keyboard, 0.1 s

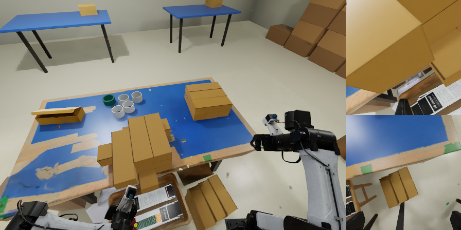R 415 556 351, -3 87 48, 100 2 1, 95. L -192 700 173, -14 49 86, 89 45 -11, 0. Camera 861, 2 73 68, 100 -2 0

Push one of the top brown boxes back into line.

L> d1 f1 w1
